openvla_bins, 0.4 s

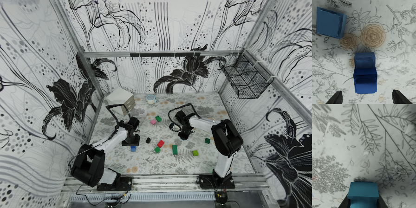R 203 243 938, 1 64 77, 54 -65 54, 31. L -160 273 864, 2 59 81, 100 -1 -1, 60. Camera 906, -1 -64 -77

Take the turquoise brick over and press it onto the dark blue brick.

118 113 92 117 116 149 0 152 116 94 190 201 145 166
